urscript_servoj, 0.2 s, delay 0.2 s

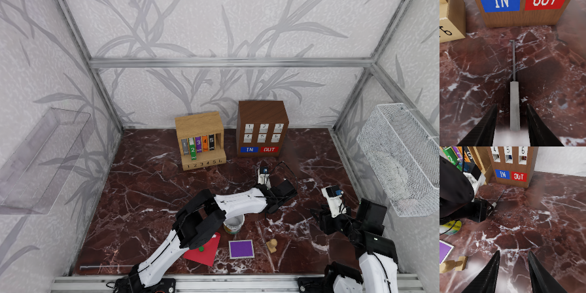R joints -21 35 27 -40 -34 -27, 219 -288 138, 72 33 -61, 36 -93 -7, 45. L joints -61 135 105 -37 -37 -53, 343 -109 40, 67 2 -74, 0 -100 -3, 44. Camera -119 59 889, 64 0 -77, -1 -100 0
servoj([-0.3601, 0.6179, 0.4784, -0.7032, -0.5941, -0.4714]) # right
rq_move(132) # right
servoj([-1.0640, 2.3549, 1.8241, -0.6521, -0.6394, -0.9234]) # left
rq_move(135) # left

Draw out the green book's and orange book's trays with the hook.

servoj([0.0268, 0.9087, 0.4793, -0.3666, -0.1336, -0.1210]) # right
rq_move(133) # right
servoj([-0.9214, 2.1726, 1.7187, -0.6527, -0.5198, -0.7876]) # left
rq_move(133) # left
